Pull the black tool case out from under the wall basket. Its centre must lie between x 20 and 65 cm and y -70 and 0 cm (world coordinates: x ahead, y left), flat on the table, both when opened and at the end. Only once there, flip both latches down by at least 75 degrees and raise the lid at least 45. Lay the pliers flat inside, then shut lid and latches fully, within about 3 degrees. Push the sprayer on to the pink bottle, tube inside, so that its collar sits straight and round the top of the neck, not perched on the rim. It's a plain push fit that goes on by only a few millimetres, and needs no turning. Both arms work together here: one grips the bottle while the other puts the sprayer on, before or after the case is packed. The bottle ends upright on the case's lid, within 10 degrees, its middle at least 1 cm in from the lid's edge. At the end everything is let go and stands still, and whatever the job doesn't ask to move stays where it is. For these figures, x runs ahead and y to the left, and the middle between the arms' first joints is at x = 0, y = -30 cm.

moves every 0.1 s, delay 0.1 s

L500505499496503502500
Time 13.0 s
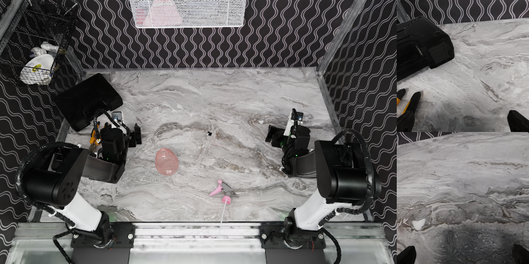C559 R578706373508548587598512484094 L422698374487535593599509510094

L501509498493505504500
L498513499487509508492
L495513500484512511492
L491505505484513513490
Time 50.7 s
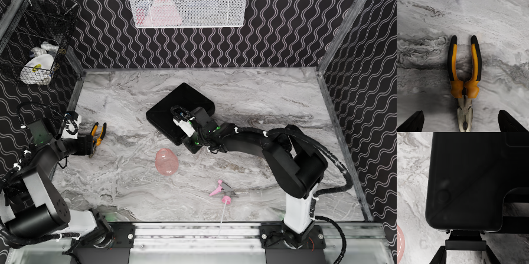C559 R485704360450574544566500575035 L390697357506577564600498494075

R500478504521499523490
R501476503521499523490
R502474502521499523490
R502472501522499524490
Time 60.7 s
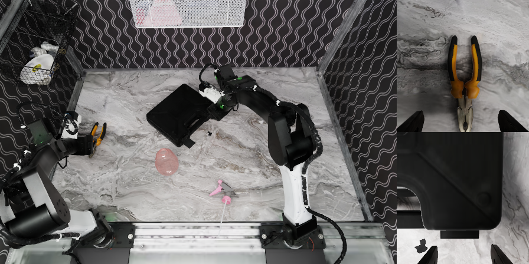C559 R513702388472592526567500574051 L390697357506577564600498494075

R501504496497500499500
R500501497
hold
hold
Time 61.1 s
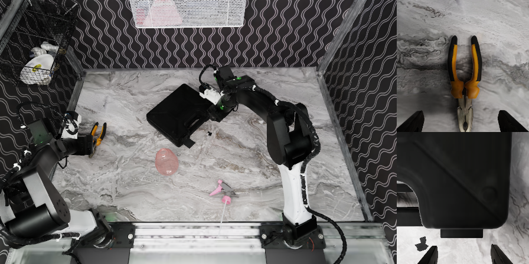C559 R513703387473593523567501574051 L390697357506577564600498494075

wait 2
R498500501
R497500501500501500500
R495500503
R493501504
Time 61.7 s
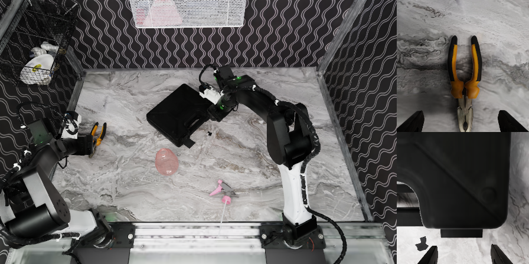C559 R513702388473593524567501574051 L390697357506577564600498494075

R491502506499502500496
R490503507
R494503504
R497502502
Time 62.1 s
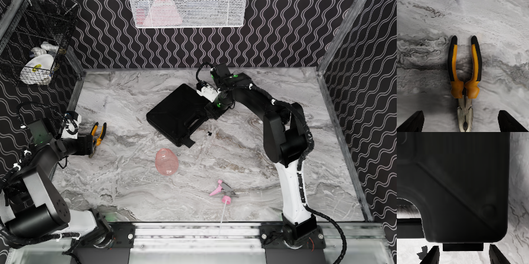C559 R510703390473593523567501574048 L390697357506577564600498494075

R498501500501502500476
R498500501501501500476
R499500501501501500487
R499500501501501500490
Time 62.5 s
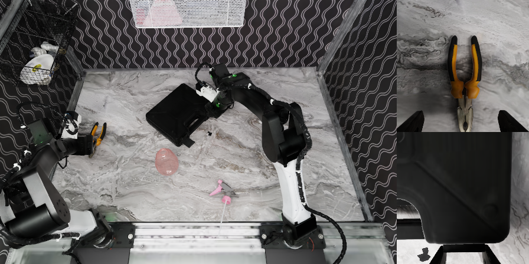C559 R510703390473593523568502574035 L390697357506577564600498494075

R499500501501501500490
R499500501501501500490
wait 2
R496497506505500504490
R493494512509500507490
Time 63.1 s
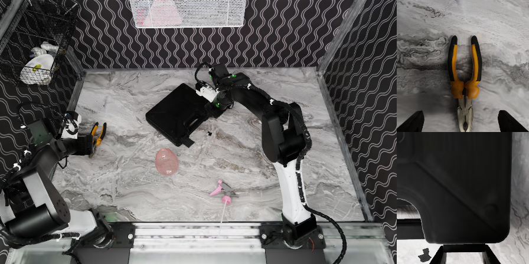C559 R510703390473593524568501573035 L390697357506577564600498494075

R493492512514500511490
R494489512516499515490
R497488509518499517490
R499487508518499517490
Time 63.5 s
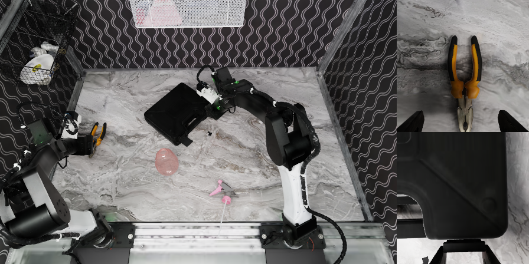C559 R509703390464587533568500573035 L390697357506577564600498494075

R500485508519498518490
R500482508520498519490
R501481506521498519490
R502480505522498520490
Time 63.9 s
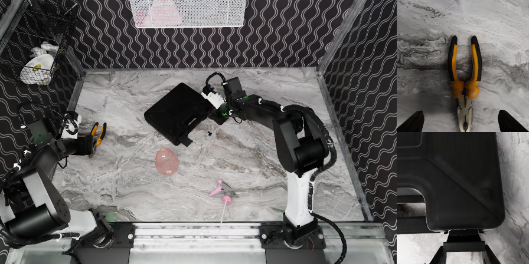C559 R510704389451574545568501573035 L390697357506577564600498494075

R502478504522498520490
R503476503522498520490
R503475502523498520490
R503473502523498520490
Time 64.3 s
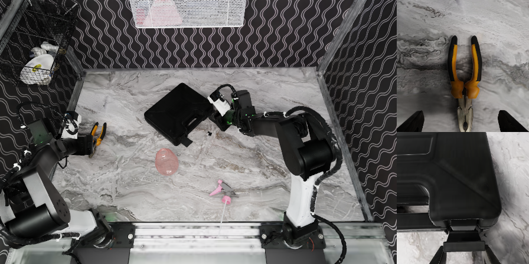C559 R510705388440556556569501573035 L390697357506577564600498494075

R506485498520498518490
R507497496517498518490
R505497499514498515490
R503495500510498510490
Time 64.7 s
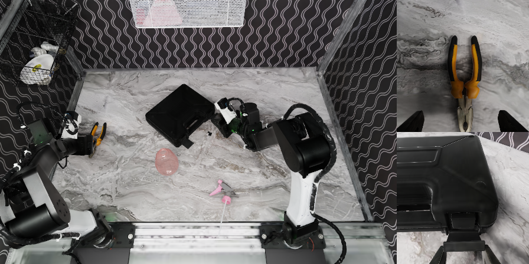C559 R512706386433538563569501572035 L390697357506577564600498494075

R503494501505498505490
R503494501503498503514
R503494501503498502514
R503494501503499502511
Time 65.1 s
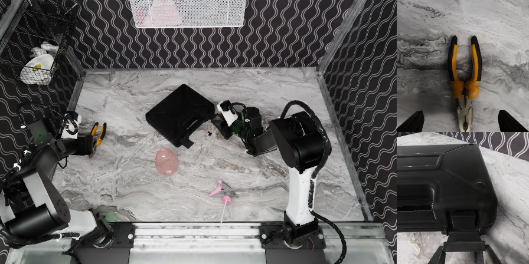C559 R512705386431534564568502573047 L390697357506577564600498494075

R503497501
R503499500
R503500500
R497484503498500497500
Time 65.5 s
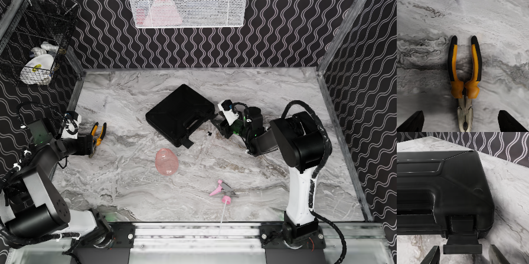C559 R513704386430532564568501573047 L390697357506577564600498494075

R492465508496500495500
R490466510496500495469
R489468513500500497468
R492488507502500498482
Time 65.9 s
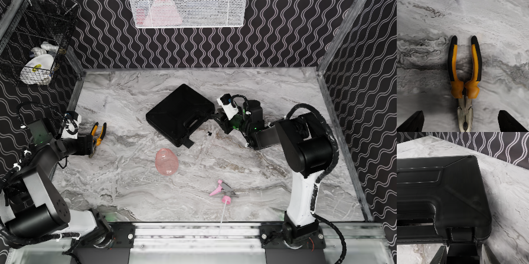C559 R511696389430534564568502573017 L390697357506577564600498494075

R496505502500501497500
R498512500
R498517499
R498517499
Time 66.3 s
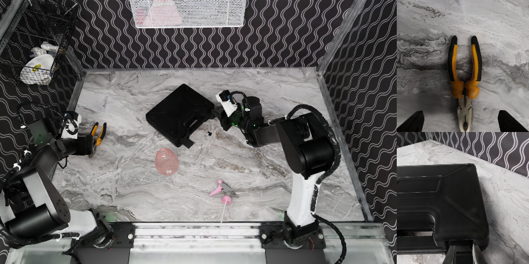C559 R511698389431535563568502573016 L390697357506577564600498494075

R499515498
R499511498501500498500
R499508499
R500510498
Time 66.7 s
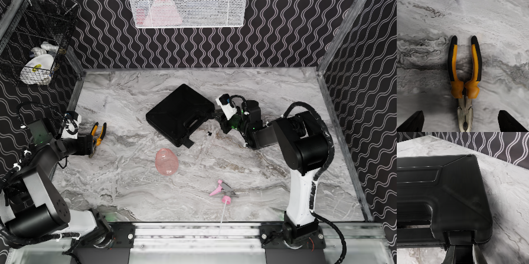C559 R511701389431535563568502573016 L390697357506577564600498494075

R501513497499500497500
R502516495498500497500
R502516495497500497500
R501516495497500496500
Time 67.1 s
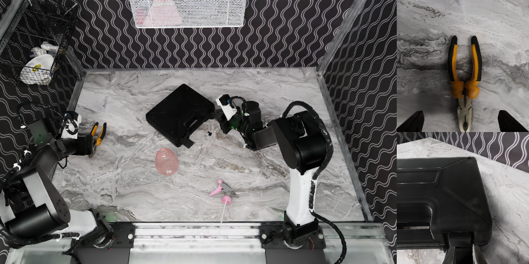C559 R511701389431532564568501573016 L390697357506577564600498494075

R500516495496500496500
R500516495496500496500
R501516495496500496500
R501516495496500496500
R502516496496501497500
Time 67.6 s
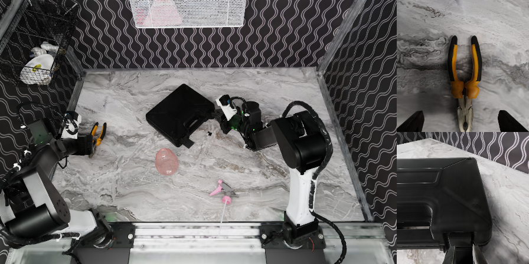C559 R511701389431532564568500573016 L390697357506577564600498494075

R502515496495501497500
R501513496496501498500
R500507498497500498500
hold
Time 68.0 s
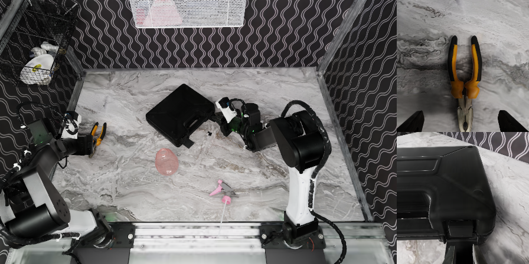C559 R512706388432537563568501573016 L390697357506577564600498494075

R499496501
R498494502
R498493502
R498493502
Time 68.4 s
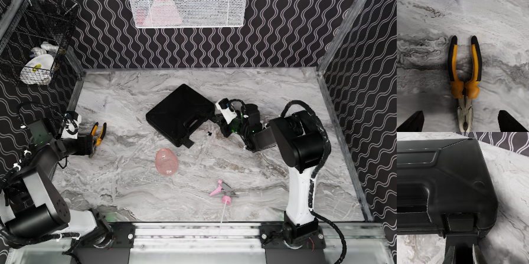C559 R512707387432539562568502573016 L390697357506577564600498494075

R498493502
R498493502
R498493502
R499493502
R499493502
R499493502
R499493502
R500494502
R500494502
R500494502
R500494502
R500494502
R501492501
R502490500
R503485498
R505483496
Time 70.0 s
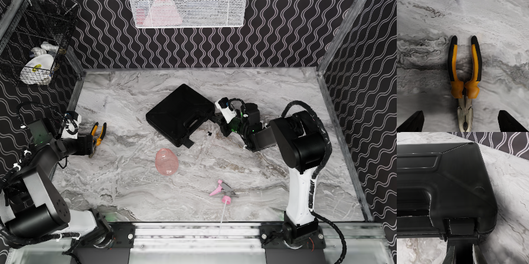C559 R511704388432537563568501573016 L390697357506577564600498494075

R505480495
R505479494
R506496490493500497507
R508512488488500493507
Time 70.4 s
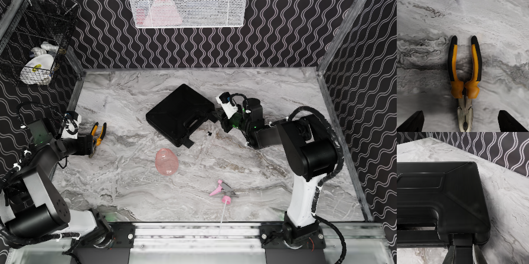C559 R512695387431535564568500573019 L390697357506577564600498494075

R510524486482500488518
R512526484479500483514
R511515488480501481525
R511506491481502480519
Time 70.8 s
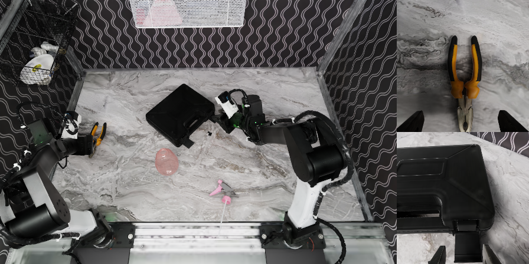C559 R513698385435550558568503573040 L390697357506577564600498494075

R506507495481501480535
R502512496480501480526
R499516499483500483528
R498524500486500487515
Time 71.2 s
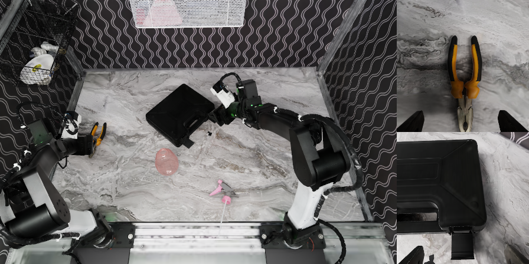C559 R512690388444564553569501573082 L390697357506577564600498494075

R499533499487500489508
R500533498489500491500
R499526500492500493500
R497519503495500495500
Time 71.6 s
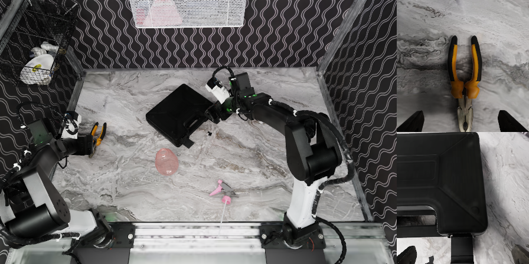C559 R510692389449572547568501573093 L390697357506577564600498494075

R497517504496500496500
R497518504496500496500
R497519504495500496500
R498520503495500496500
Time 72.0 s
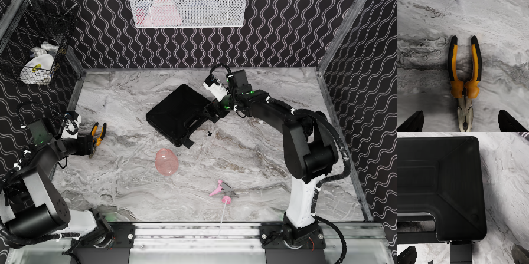C559 R509691391449572548568500573093 L390697357506577564600498494075

R499520501495500496500
R501521498495500496500
R502522497495500496500
R501521498495500497500
